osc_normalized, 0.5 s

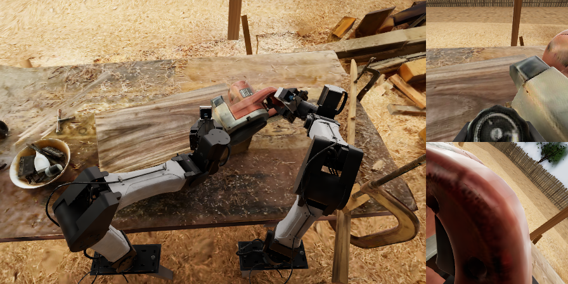R 471 -277 212, 73 65 -21, 64 -53 55, 52. L 368 -32 211, 97 3 -24, 3 -100 -3, 50. Camera -101 -49 826, 54 -1 -84, -3 -100 -1

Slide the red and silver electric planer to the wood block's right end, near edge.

[-0.014, -0.113, 0.016, -0.036, -0.031, -0.029, 0.77, 0.001, -0.105, -0.008, -0.002, 0.005, -0.022, 0.84]
